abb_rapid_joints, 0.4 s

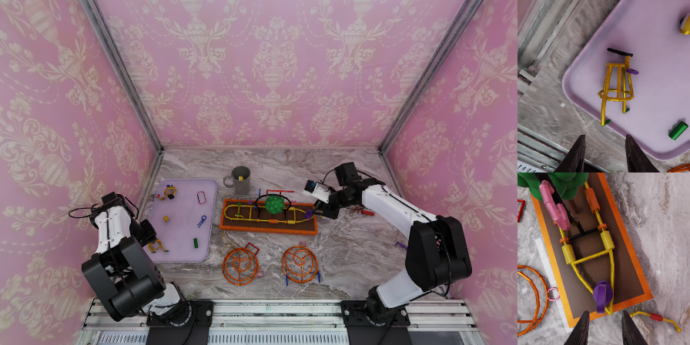R joints 15 91 62 -41 -26 -48, 320 -153 118, 19 50 -85, 91 -41 -3, 30. L joints 38 82 56 -62 1 -4, 191 446 98, 4 1 -100, 66 -75 2, 38. Camera -120 58 882, 63 0 -78, 0 -100 0
T_ROB_R: MoveAbsJ [14.5,91.4,62.4,-40.9,-26.2,-48.4], vmax, fine, tool0;
T_ROB_R: g_MoveTo 30.4;
T_ROB_L: MoveAbsJ [37.6,81.9,55.7,-61.6,1.3,-4.0], vmax, fine, tool0;
T_ROB_L: g_MoveTo 37.6;

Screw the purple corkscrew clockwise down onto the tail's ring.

T_ROB_R: MoveAbsJ [17.8,90.9,57.6,-32.9,-22.8,-42.1], vmax, fine, tool0;
T_ROB_R: g_MoveTo 29.4;
T_ROB_L: g_MoveTo 37.5;
